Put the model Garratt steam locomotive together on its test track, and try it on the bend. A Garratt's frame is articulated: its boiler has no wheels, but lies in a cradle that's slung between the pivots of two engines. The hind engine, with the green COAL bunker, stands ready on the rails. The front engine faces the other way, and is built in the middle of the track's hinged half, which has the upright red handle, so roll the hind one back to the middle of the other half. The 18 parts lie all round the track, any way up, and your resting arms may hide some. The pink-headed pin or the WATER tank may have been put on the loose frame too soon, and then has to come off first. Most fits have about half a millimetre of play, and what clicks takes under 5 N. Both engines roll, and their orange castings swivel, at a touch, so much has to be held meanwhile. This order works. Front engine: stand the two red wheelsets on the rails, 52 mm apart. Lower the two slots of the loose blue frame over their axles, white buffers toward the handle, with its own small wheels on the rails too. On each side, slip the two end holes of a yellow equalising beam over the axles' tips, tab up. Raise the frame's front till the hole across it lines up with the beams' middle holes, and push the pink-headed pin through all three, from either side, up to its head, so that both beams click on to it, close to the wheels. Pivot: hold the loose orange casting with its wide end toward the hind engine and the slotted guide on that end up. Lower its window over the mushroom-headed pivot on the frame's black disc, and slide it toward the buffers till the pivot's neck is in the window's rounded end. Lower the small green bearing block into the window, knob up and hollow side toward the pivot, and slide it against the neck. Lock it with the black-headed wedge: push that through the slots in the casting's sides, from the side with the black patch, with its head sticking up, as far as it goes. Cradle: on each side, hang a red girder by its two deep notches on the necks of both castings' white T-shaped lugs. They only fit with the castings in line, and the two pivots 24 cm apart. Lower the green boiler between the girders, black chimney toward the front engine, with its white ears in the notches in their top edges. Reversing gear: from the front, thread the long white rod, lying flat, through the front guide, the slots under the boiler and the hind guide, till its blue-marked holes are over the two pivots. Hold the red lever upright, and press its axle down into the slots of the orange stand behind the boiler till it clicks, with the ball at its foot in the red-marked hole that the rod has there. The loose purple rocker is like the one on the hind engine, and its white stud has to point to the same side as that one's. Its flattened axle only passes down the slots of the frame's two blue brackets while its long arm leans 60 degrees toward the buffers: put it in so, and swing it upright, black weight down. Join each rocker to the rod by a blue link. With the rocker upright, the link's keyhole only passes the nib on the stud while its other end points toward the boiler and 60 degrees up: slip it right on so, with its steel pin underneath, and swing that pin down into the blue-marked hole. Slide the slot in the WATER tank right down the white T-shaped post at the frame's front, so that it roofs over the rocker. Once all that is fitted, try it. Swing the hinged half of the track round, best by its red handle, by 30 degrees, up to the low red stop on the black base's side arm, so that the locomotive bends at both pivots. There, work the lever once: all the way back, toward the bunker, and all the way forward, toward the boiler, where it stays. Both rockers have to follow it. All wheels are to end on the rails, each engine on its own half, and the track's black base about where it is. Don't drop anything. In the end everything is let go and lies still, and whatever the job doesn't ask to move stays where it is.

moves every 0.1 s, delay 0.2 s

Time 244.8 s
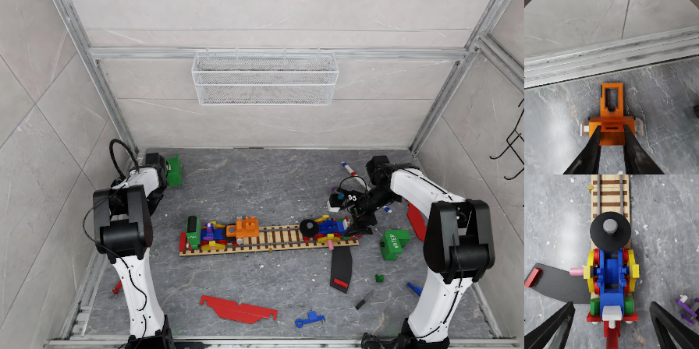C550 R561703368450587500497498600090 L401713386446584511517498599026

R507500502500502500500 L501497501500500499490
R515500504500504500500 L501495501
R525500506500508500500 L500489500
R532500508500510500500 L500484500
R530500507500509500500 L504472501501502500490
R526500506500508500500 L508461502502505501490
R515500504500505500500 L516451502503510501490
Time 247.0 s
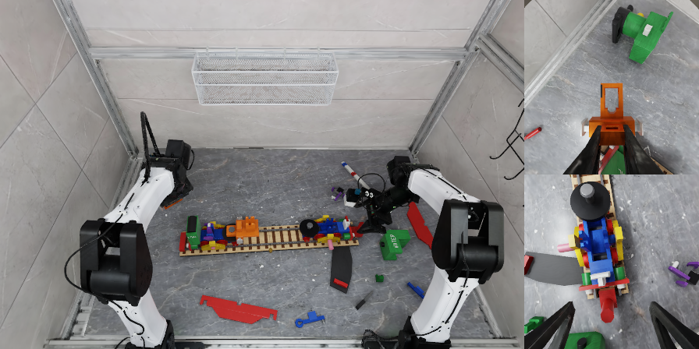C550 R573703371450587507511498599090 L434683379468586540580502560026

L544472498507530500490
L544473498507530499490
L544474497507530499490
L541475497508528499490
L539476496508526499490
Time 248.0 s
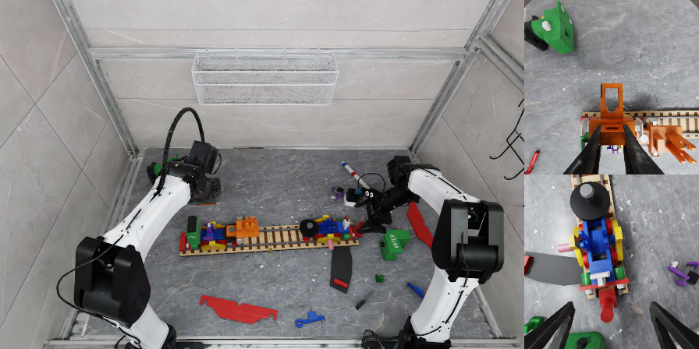C550 R573703371450587507511498599090 L461677374499587549600501500026

L548474497510531496490
L549473498510531495490
L551473500511531495490
L552473501511531495490
L552477501510531495490
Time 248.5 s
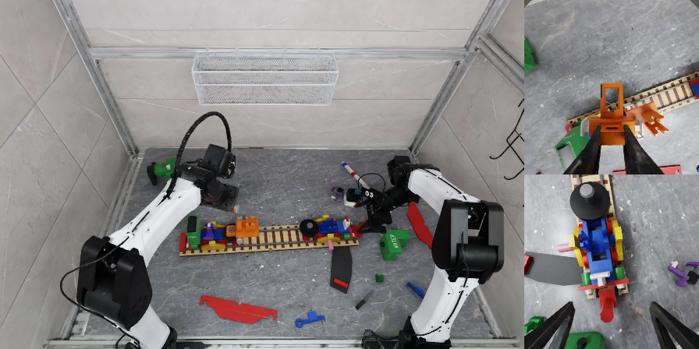C550 R573703371450587507511498599090 L475676371516588545594500467026

L553482501509532495490
L552484500508532494490
L552485499508532494490
L553484498508532494490
L554485496508532493490
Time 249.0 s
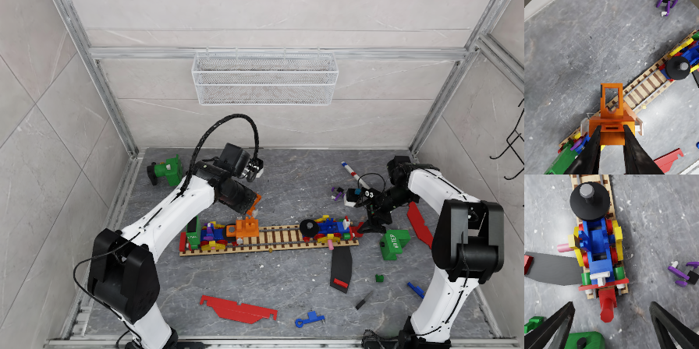C550 R573703371450587507511498599090 L489677370531588537578499437026

L554487495508532493490
L549488495507530493490
L546488495507528493490
L547490495507529493490
L550493493507530492490
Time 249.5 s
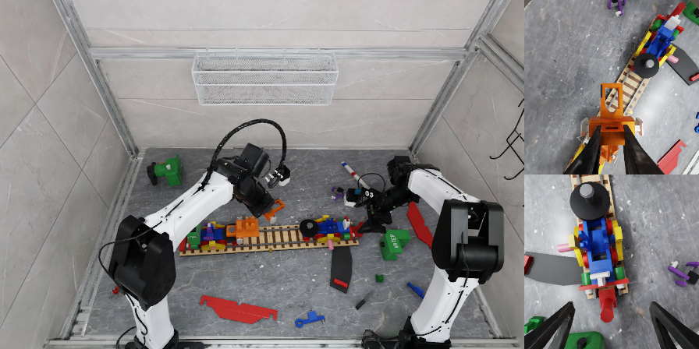C550 R573703371450587507511498599090 L504680369542588524554498416026

L549498492506530492490
L545500492506527492490
L539499493506523492490
L531491496506518491490
L528489499506515491490
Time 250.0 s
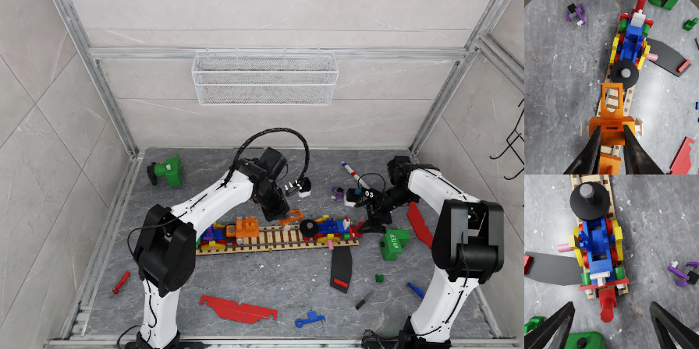C550 R573703371450587507511498599090 L516687368546588511528497404026

L526488501506512490490
L525490500506511490490
L525491499506510491490
L525491499506510491490
L524492499505510491490
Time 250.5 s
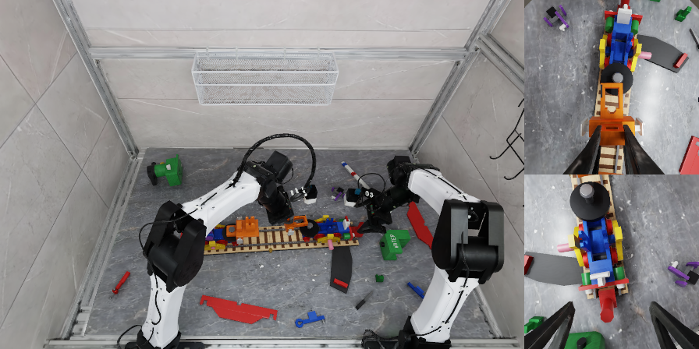C550 R573703371450587507511498599090 L520690367547588507519497402026

L522490500505509491490
L520490501505507491490
L519493500504507491490
L518493500504506492490
L518493499504506492490
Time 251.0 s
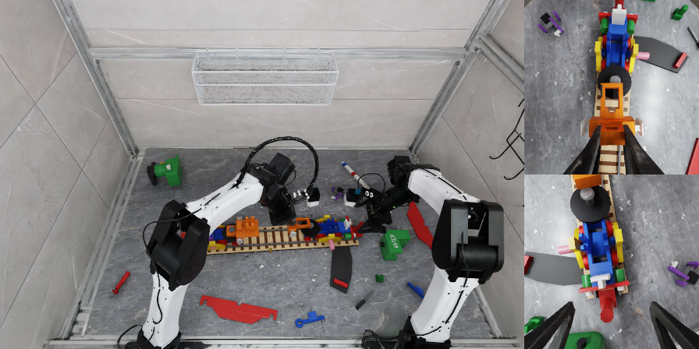C550 R573703371450587507511498599090 L522692367549587506515498401026

L516492499504506493490
L516492498503505493490
L515492498503505493490
L515492498503505493490
L514492498503505494490
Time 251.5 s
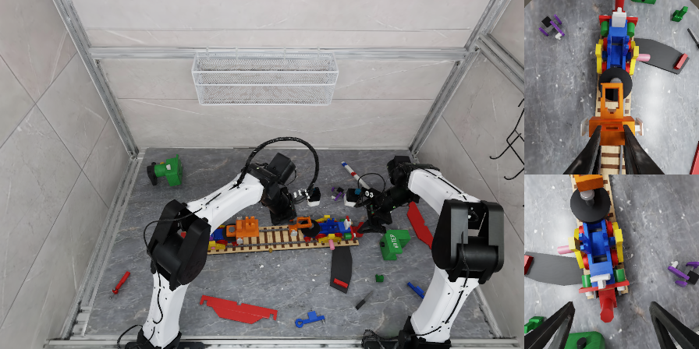C550 R573703371450587507511498599090 L523692368550586506514499401026

L510493499502504495490
L505495500501502497490
L501497501
L500498501
hold
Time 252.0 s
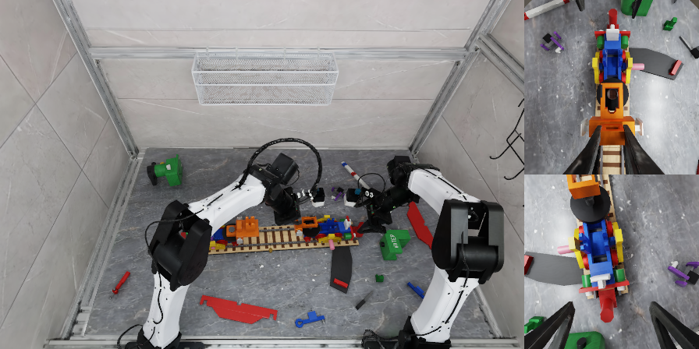C550 R573703371450587507511498599090 L526690367555584505509500400026

L498499501
L498499500
L498499500
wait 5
L500498500
L500498500
L500498501
L499498501
L500498501
L502500500
L504503500501500499490
L504504501
L504504501
L504502501
L504501501
L503502500
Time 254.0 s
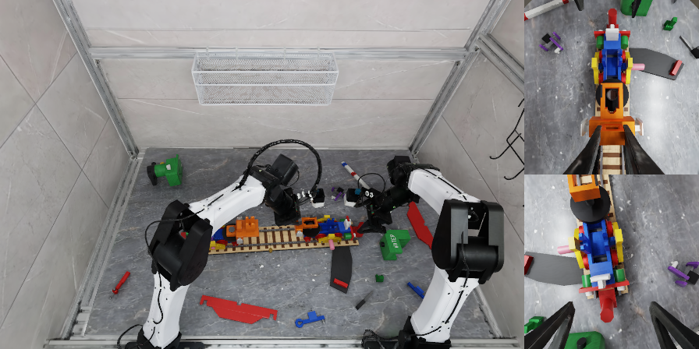C550 R573703371450587507511498599090 L526691367555583505509500400026

L503502499
L502502499
L501502499
hold
hold
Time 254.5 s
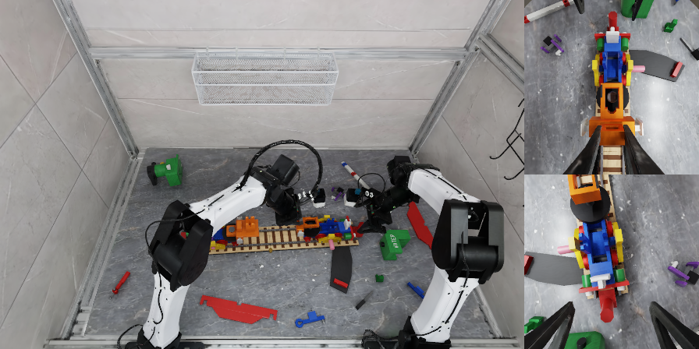C550 R573703371450587507511498599090 L527691367556583506509501400026

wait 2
L500504501
L500507502
L500508503
L500510502
L500512503499500501490
L499515502
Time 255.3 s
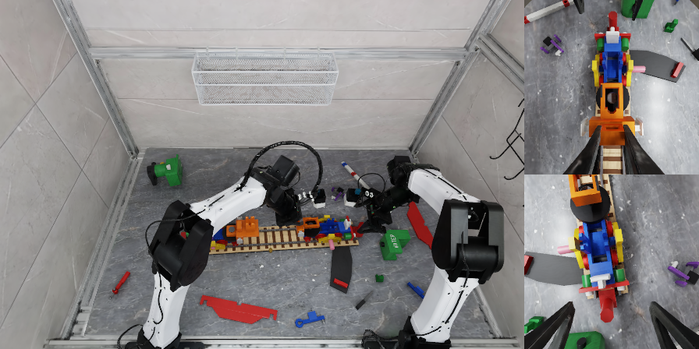C550 R573703371450587507511498599090 L528692367556583506509501400026

L499516501497500502490
L498516501497500502490
L498515501497500502490
L498513502498500502490
L497510502
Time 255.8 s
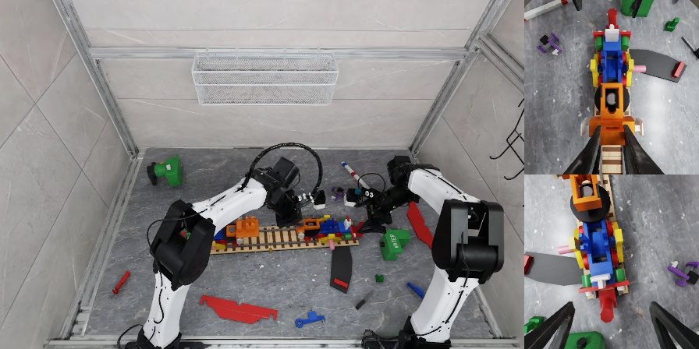C550 R573703371450587507511498599090 L528694367556583505509500400026

L498508502
L498507502
L498507502
L498507502
L498505501
L499502501
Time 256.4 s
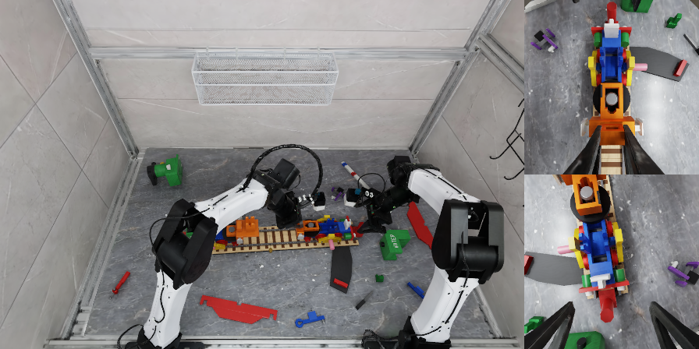C550 R573703371450587507511498599090 L528697367555583504509499400026

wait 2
L502499500
L504499500
L506500500
L507501501
L508500502
L510499502
L510499502
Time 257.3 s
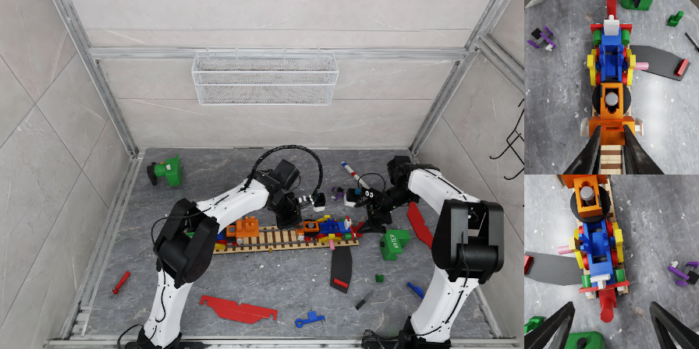C550 R573703371450587507511498599090 L528697367555583504509499400026

L508499502
L507500501
L507500501
L507500501
L506500501
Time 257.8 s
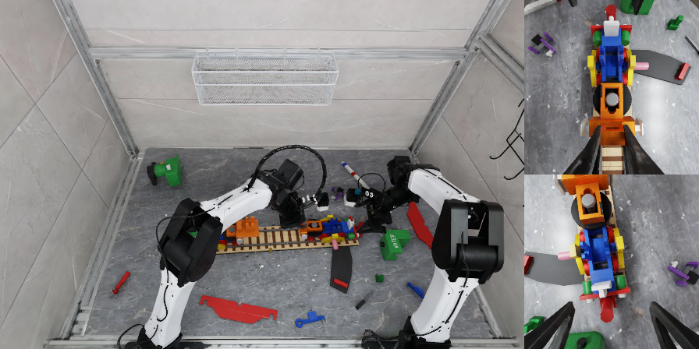C550 R573703371450587507511498599090 L531697368556583504508499400026

L504500501
L502500500
L502500500
L502500500
L502500499
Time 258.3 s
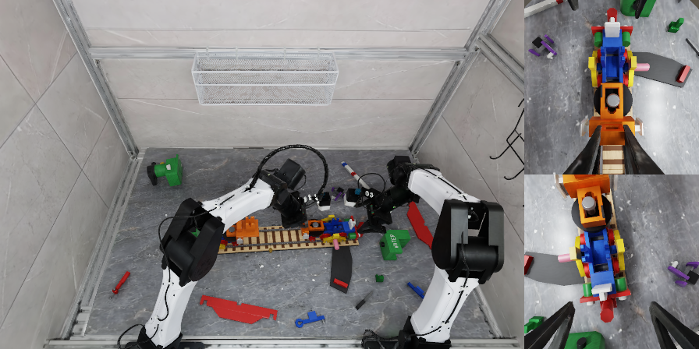C550 R573703371450587507511498599090 L532697368556583504508499400026

hold
hold
hold
hold
hold
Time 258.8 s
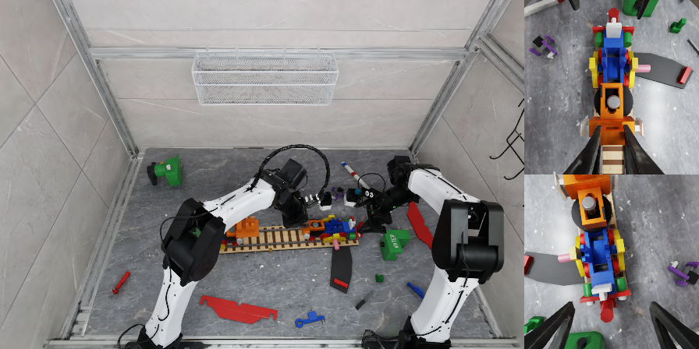C550 R573703371450587507511498599090 L533697368555584504509499400026

hold
L501499499
L502499499
L503500499
L504501498
L505500498
L505499499
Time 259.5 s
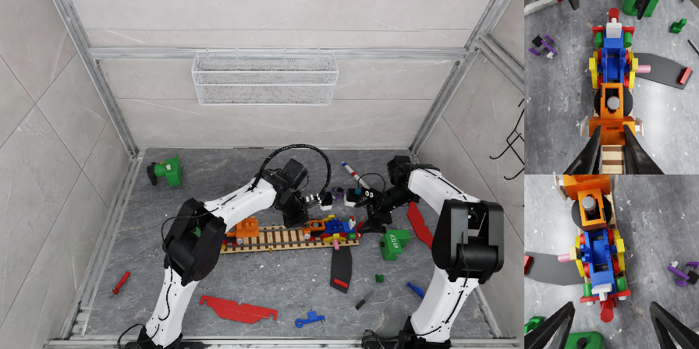C550 R573703371450587507511498599090 L533697368554584504509499400026

L505499499
L504499499
L504500499
L505500499
L504500500
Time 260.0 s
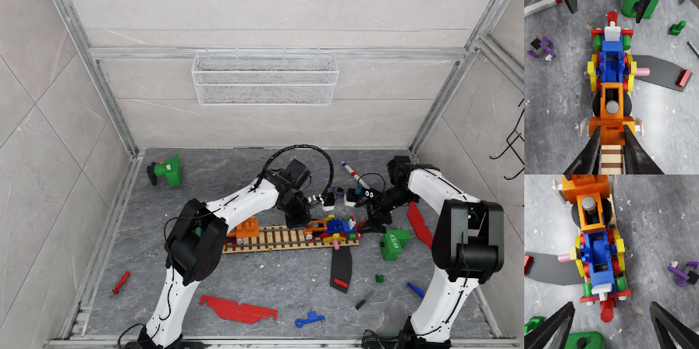C550 R573703371450587507511498599090 L535697368554584504509499400026

L503500500
L502500500
L502500500
L502499500
L502500500
L502500500
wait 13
L501500500500500499514
L502499500500500499510
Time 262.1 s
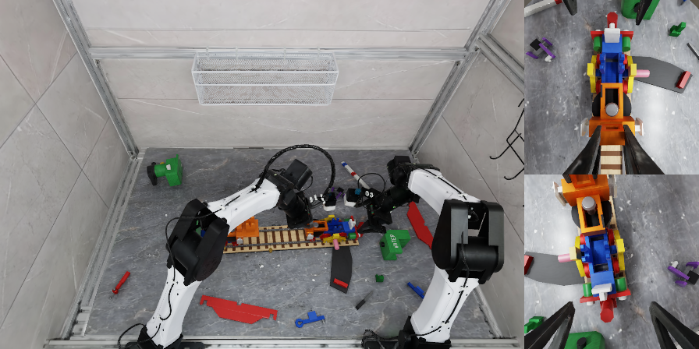C550 R573703371450587507511498599090 L535697368554584504509499400026

L501500500500500500507
L495498500
L493497501
L493497502
L494497501
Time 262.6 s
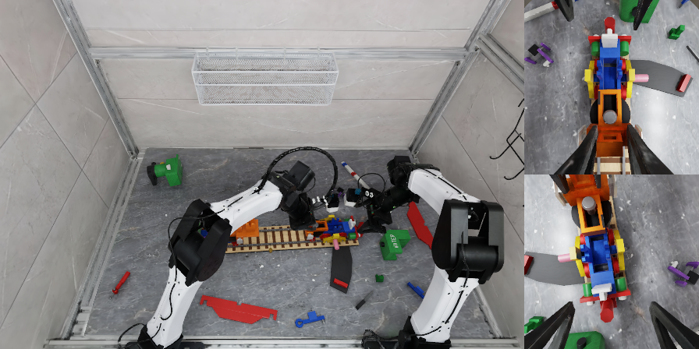C550 R573703371450587507511498599091 L537698367555583504508499400036

L495497500
L496497499
L497497500
L497497500
L497497500
L498497501
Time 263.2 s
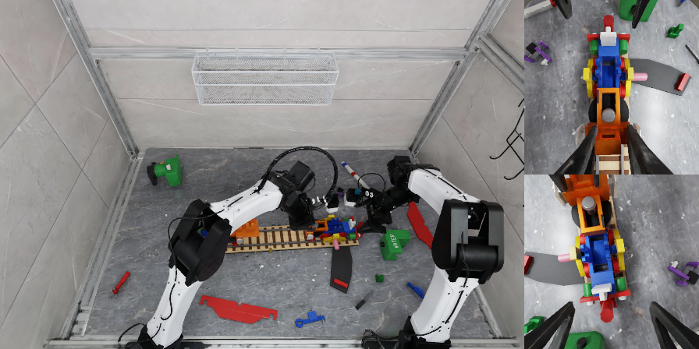C550 R573703371450587507511498599091 L537698367554584503508498400036

L498497501
L498498501
L498498501
L499498501
L499498500
L499498500
L500498500
L500498500
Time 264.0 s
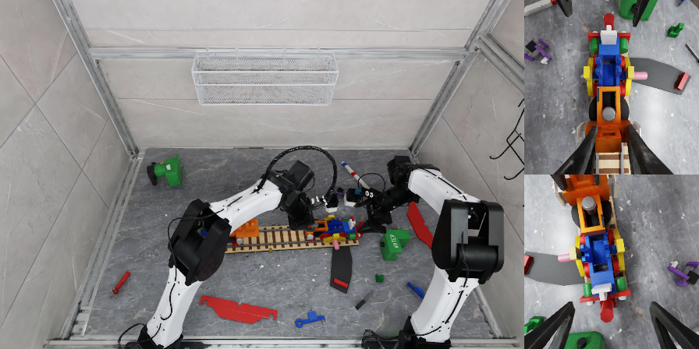C550 R573703371450587507511498599091 L536698367554584503508498400036

L501498500
hold
hold
hold
hold
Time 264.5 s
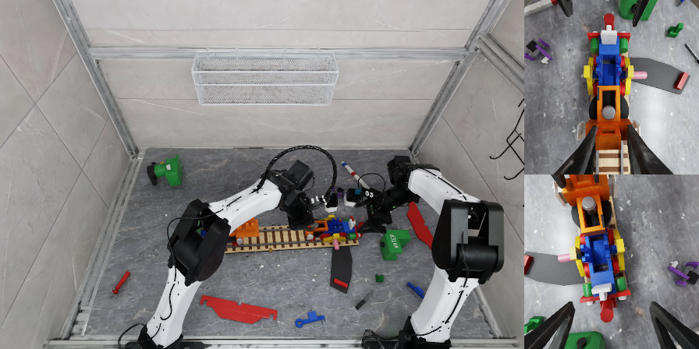C550 R573703371450587507511498599091 L536697367554584503508498400036

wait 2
R500498498499502500500 L499498500
R501496495499505500500 L497495501
R503494488498512499500 L494491500
R505493481497518498500 L491487500
R506495477496523498500 L487483499
R508497479496525497500 L485482499
